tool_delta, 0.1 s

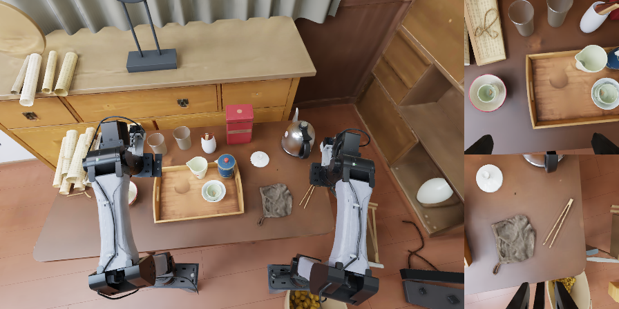R 282 705 363, 2 92 39, 99 2 -10, 25. L -274 661 379, -1 89 46, 100 0 2, 92. Camera 968, 0 84 54, 100 0 0

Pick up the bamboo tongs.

R496505532492504516488
